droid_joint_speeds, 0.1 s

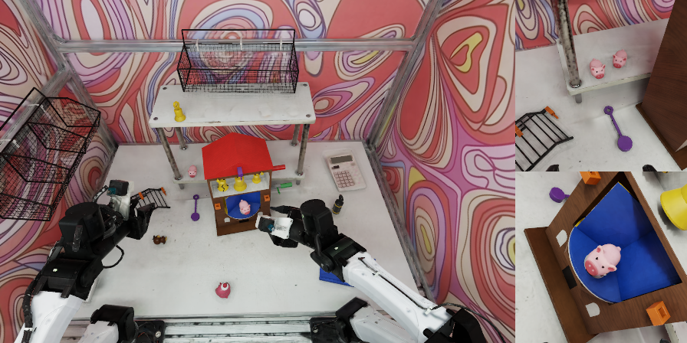R joints 31 57 31 -5 -15 -50, 260 -101 179, 59 65 -48, 77 -27 58, 55. L joints -6 37 40 -27 8 4, 264 246 258, 88 -24 -41, -27 -96 0, 44. Camera -123 -58 873, 63 -1 -78, -2 -100 -1

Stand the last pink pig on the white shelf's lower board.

[0.74, 0.46, -0.26, 0.95, 1.10, 1.26, 0.35, 0.00, 0.00, 0.00, 0.00, 0.00, 0.00, 0.49]
